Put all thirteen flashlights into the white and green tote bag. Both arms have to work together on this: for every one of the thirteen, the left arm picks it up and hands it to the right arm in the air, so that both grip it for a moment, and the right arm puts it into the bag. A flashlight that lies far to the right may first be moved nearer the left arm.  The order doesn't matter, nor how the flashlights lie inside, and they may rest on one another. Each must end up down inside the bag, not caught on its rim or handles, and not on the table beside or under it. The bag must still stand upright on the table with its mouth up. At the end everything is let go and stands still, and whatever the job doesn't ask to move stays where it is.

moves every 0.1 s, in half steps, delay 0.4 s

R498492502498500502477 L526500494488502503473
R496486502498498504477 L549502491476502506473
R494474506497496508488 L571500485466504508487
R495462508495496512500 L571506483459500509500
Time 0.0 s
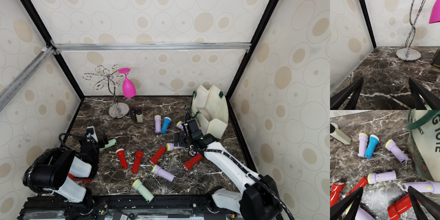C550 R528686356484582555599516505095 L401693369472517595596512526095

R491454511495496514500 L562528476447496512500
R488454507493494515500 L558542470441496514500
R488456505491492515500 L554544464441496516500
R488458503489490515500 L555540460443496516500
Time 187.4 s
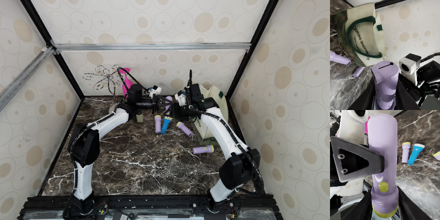C550 R505654371433568529573568510044 L510648385599512505513402485036

L500500500500500502515
L500500498500500502512
R500490498
R498486498
R498486498
R517484507504500496490 L476494498500500500522
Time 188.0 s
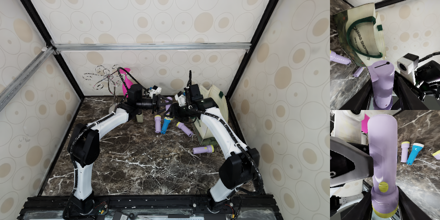C550 R506656371434569528574567509044 L510649385599512505513402485050

R535482516505502490490 L452490497502500500522
R552478522505502484490 L447502482513502507511
R564484528504504478490 L448510468525502512500
R566492525502502474490 L477516453537506517500
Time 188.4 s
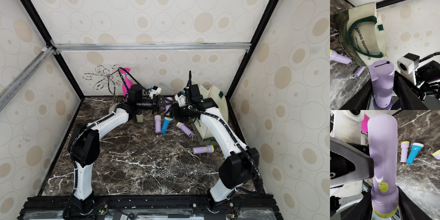C550 R506656371434569528574567509044 L510649385599513505514402485056

R566498520500502472490 L502528448544508521500
R567500517500502472490 L522540448546506525500
R569500517500502472490 L530552448546506527500
R571500517500502472490 L531552452546506529500
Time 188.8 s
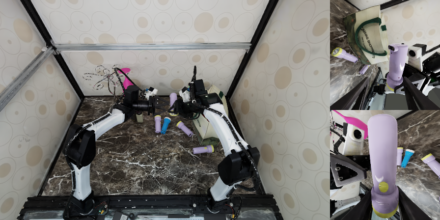C550 R513652375439572533578562509044 L504652383598518507519404481072

R569500519500502472490 L525546458548506529500
R569502519500502472490 L523542460550506527500
R569504519500502472490 L521542460550506527500
R569506517500502472490 L523544460548508529500
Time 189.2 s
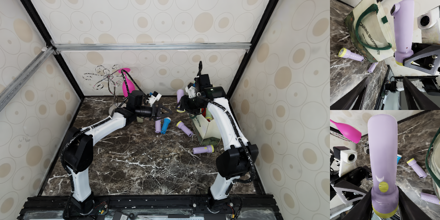C550 R522651380449578536585552508044 L508658375596528506528413460072

R571508519500502472490 L523544462548508529500
R571508519500502472490 L523544462546510529500
R572508521500502472490 L522546464546510529500
R570510521500502472490 L522546464544512529500
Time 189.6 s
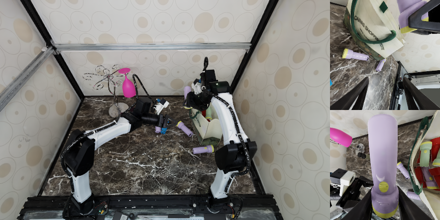C550 R532650385460583539591541507044 L514667367592539509536429440072

R570512521500504472490 L522548466544512531500
R569514519500504472490 L522554466542512531500
R570512521500504472490 L522560466540514533500
R568510521500504474490 L520564471536514532500
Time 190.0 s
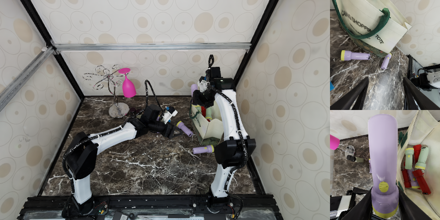C550 R543650390471586542596529505044 L521673360586550512540450423072

R560508520500502476490 L516564477530512530500
R551510514500502478490 L515562485524508528500
R535506508499500484490 L508546497515504521500
R531504508499500488490 L506534500513504517500
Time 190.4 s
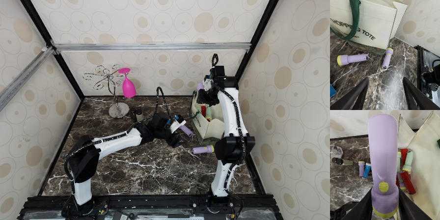C550 R553652394483588544598517503044 L526678352580557516537473411072

R529504510499502488490 L508524501513504513500
R529504510499502490490 L510524499511504511500
R527504508499502490490 L512526495509504511500
R524502506499502490490 L510528493507504512500
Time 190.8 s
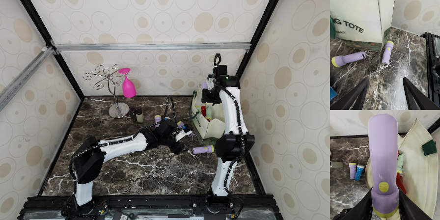C550 R559653396491589545600509502044 L529685347574565518533488406072

R525502508501502492490 L510528495507504510500
R525502508501502492490 L510526495507504510500
R521502509501502492490 L508522499505502508500
R517502507500500494490 L506518502502500506500
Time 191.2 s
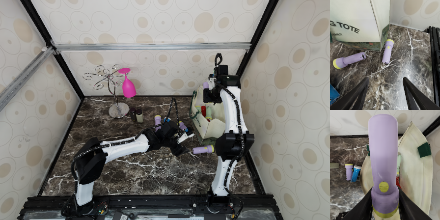C550 R562654398495589545600505501044 L530687346571567520531496405072

R511502507 L504514506
R508502505 L502514506
R508502503 L502512506
R508500501 L502514504
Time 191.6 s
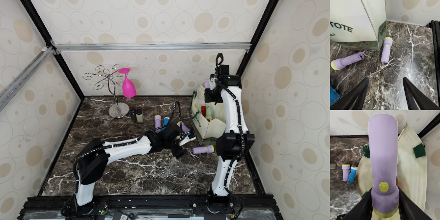C550 R564654398497589545600503501044 L531689345569569521528501404072

R508500501 L502512504
R506502498 L500508502
R502504496
R500502496
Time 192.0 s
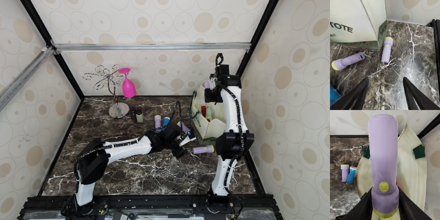C550 R564654399498589546600502501044 L531689345569570521528502404072

R500502498
R498502498
hold
hold
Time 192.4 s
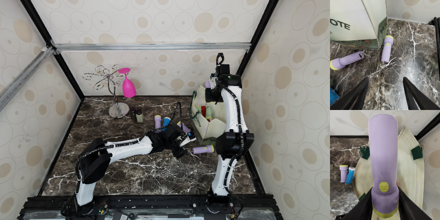C550 R565654399499589546600501501044 L531691345568570521528501404072

hold
R498524506 L515516509500508500500
R499548512496496500490 L527534516500516500500
R499568516494496498490 L541552517500524500500
R500562524500494496490 L541568515500530500500
R498564530502494496490 L547564513500526500500
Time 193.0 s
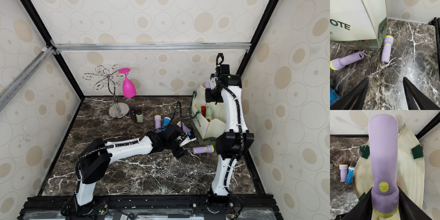C550 R565655399499589545600501501044 L532691345568570521528502404072

R496568532500496494490 L553554508502524496500
R494570534500496494490 L558546504502518494500
R493578537497496492490 L560546500502512494500
R490586531494496494490 L560546500502510494500
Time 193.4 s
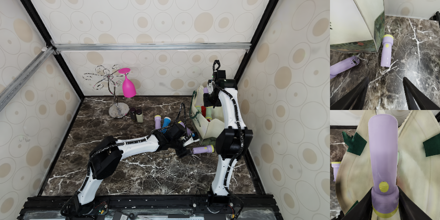C550 R565666400499592538600500503044 L538700349568572515521501402072

R490586527492494497490 L562548496502508496500
R495584520490494501490 L553540490500506496500
R501582516488494503490 L545532491500506496500
R501572512488494505490 L526520494
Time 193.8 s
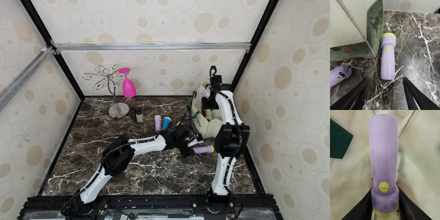C550 R566678403501594535600498504044 L545709352569572512516501401072

R500562506490494507490 L514508497
R500536504494496506490 L506506496500502498494
R498516502498496506490 L506504496500502498494
R494506502 L506504496
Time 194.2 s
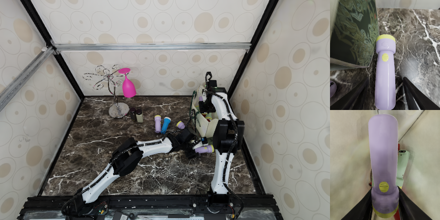C550 R565690406501596529600497506044 L553715352570571511513502401072

R492506501 L506504496
R492506501 L506504496
R492506501 L504504496
R494506500 L504504496
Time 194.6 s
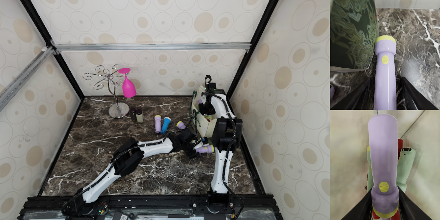C550 R566696406500597526600498508044 L554715352570571511513502401067

R496506500 L502502496
R498506500 L502502496
R500504498 L500502496
hold
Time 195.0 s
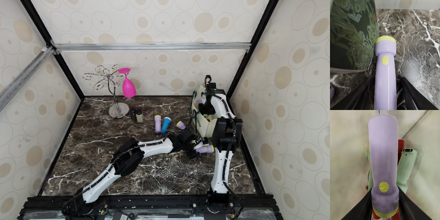C550 R566696407499597526600499508044 L554716352570570511513502401067

R502500498500502500514 L500502498498500500490
R502500498500502500511 L498502498498500500490
R502500498500502500508 L498502498498500500495
R502500496
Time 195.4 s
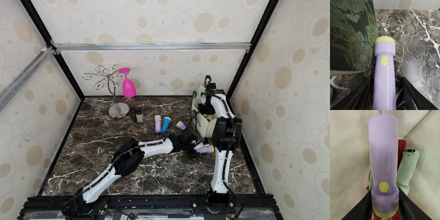C550 R565697407497597526600500509044 L555716352571570510512502401067

R500500496
R498498496
R498498496 L498502500500500502492
L498502500500500502492
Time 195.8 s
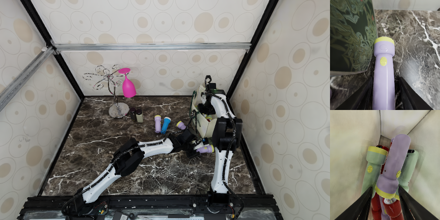C550 R566697407498596526600500509055 L555716351571570510512502401057

R500496498 L498502500500500502495
R500496498
R498496498
R500496500
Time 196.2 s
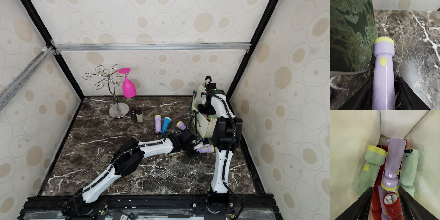C550 R566697407498597526600500509055 L555716351571570510512502401051

R503470490502502500500 L498502500500500502472
R506446477504504500500 L498502500500500502472
R509412463506508500500 L486472497500500502486
R513382451510510499500 L472442494500498502486
R508368445510512497500 L449408491498490498486
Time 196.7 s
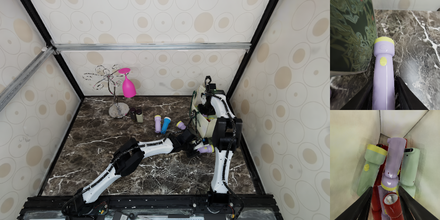C550 R566697407498597525600500508055 L555716351571570510512501401042

R504372442508514497500 L431374489494480494490
R500388444504514498500 L438368500495472486490
R499402450504512498500 L459368515498466478490
R501416456502510498500 L472388524500466476490
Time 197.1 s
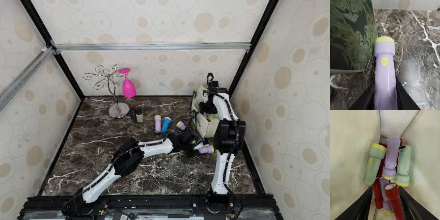C550 R566687402498596528600501506055 L553715350570571509512501401035

R500440466502508496500 L482418527502472478490
R500446472502506496500 L486430527503476480490
R500452474502506496500 L488428527505478480490
R502448478504504496500 L490418527504478478490
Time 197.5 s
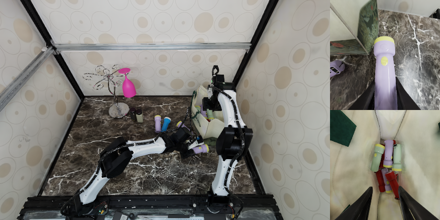C550 R566670395499595532600502499055 L543705346568572511522495403035

R503448480506504496500 L492410527508480475490
R503454480506504496500 L496406526510482475490
R503456482506504496500 L498412526510484477490
R503456484506502496500 L498418526508486477490
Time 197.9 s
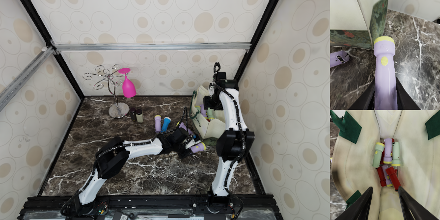C550 R565665392499595531600502496055 L540705346567572515531490405035

R501458486506502496500 L496422524509486479490
R501460486506502496500 L494424523509486479490
R501466488506502496500 L496422522511488481490
R501470490506502496500 L500422522511490481490
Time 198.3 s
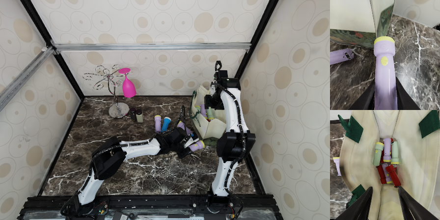C550 R566661390500595532600502494055 L539702347569570518536488408035

R503472492506500496500 L502422522513492481490
R504474494506500496500 L502426522513494481490
R502474496506500496500 L502426522513494483490
R502474496506500496500 L501426520513494483490
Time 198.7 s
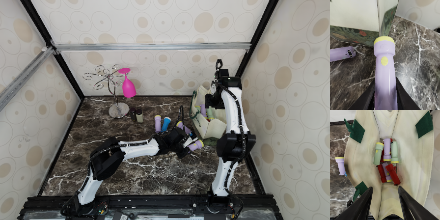C550 R565659389500595532600502494055 L537702347569570520540487409035

R502478496506500496500 L503432520511494483490
R502488496 L505448514507496487490
R502496498 L503478508504498494490
L500504500
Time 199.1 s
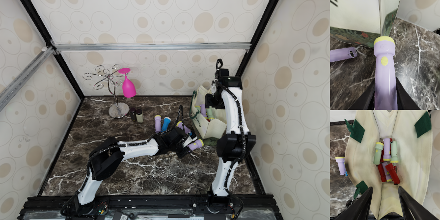C550 R566657388500595532600502493055 L537700348570568521540487409035

R500506502 L498514498
R500506502 L498514498
R500506502 L500514496
R500506502 L500514496
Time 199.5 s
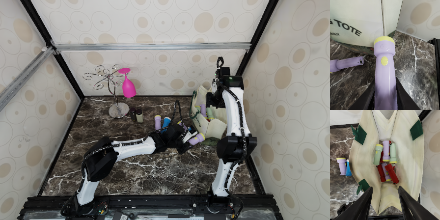C550 R566654388502594535600500493055 L538691350574562526541488410035

R500506502 L500512498
R500506502 L500512498
R500506502 L500512498
R500506502 L500512498
R500506502 L500512498
R500504502 L500512498
R500504502 L500512498
R500504502 L498510498
R500504502 L498510498
R500504502 L498508498
R500504502 L500506498
R500504502 L500504498
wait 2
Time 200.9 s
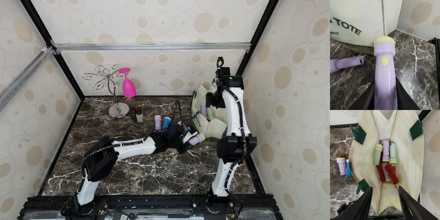C550 R566654388502594535600500493055 L538691350574562526542488410035

hold
hold
hold
R500498500500500500517 L484486503495488492490
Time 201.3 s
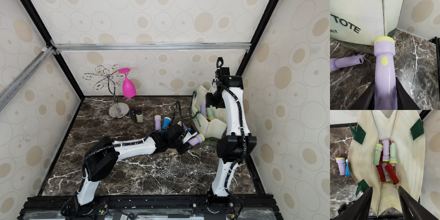C550 R566655388502594534600500493055 L538692350574563526542488410035

R500498500500500500517 L468472504491476485490
R500498500500500500509 L456454507486466477490
L457412515490460465490
R480496497501498508500 L466374524495456454490
R462492495499496516500 L466366528498456448490
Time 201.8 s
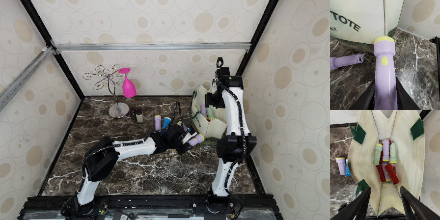C550 R566655388502594534600500493067 L536695350572564526544486411035

R441488494500494524500 L464376529496456448490
R427484493500492530500 L460392527493458450490
R421486489498492534500 L462398527491458451490
R419486490496492534500 L462396529490460449490
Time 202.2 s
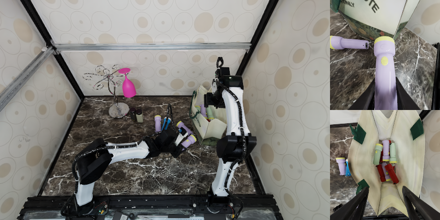C550 R565655388501594534600501494071 L528694348571563532557474422035

R419484490497492536500 L466392530492462446490
R419484490497492536500 L468390530492464444490
R419484488497492536500 L470392534492464444490
R419482488499492536500 L474392534492466442490
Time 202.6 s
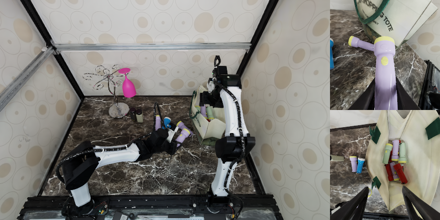C550 R556652387489593535599513497071 L521686350574553542566459437035

R419480488499492536500 L479394538492468442490
R417478488501492538500 L479394540492470440490
R419474490503492538500 L483394541492472440490
R419468490505494538500 L483392541494472438490
